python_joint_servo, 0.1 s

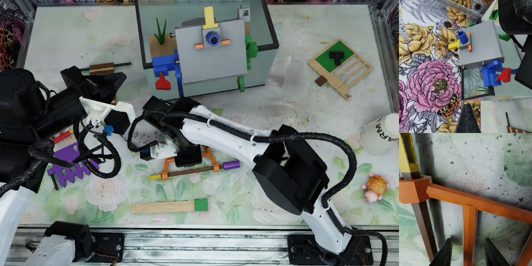R joints 55 130 102 -65 -3 -45, 234 49 16, -7 0 -100, 98 17 -6, 40. L joints -7 56 52 -15 36 83, 305 168 313, 69 -68 -26, -39 -5 -92, 0. Camera -1 3 844, 34 2 -94, 1 -100 -2
right.servo_j([0.960, 2.264, 1.777, -1.131, -0.055, -0.783])
right.gripper.move(0.040)
left.servo_j([-0.116, 0.971, 0.915, -0.268, 0.637, 1.456])
left.gripper.move(0.000)

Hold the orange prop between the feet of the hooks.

right.servo_j([0.960, 2.265, 1.777, -1.131, -0.055, -0.783])
right.gripper.move(0.000)
